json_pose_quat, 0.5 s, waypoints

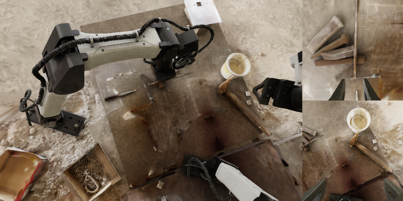R 260 -329 286, 39 6 -92, 16 -99 0, 93. L 293 -22 93, 8 -13 -99, -82 -58 1, 28. Camera 7 3 701, 27 -3 -96, 31 -94 11
{"right": {"position": [0.260, -0.329, 0.286], "rotation": [0.014, -0.976, -0.078, -0.203], "gripper": 0.093}, "left": {"position": [0.293, -0.022, 0.093], "rotation": [0.041, 0.886, -0.457, 0.068], "gripper": 0.028}}

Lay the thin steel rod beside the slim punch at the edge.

{"right": {"position": [0.272, -0.365, 0.305], "rotation": [-0.002, -0.971, 0.002, -0.239], "gripper": 0.094}, "left": {"position": [0.296, -0.025, 0.090], "rotation": [0.033, 0.888, -0.454, 0.071]}}
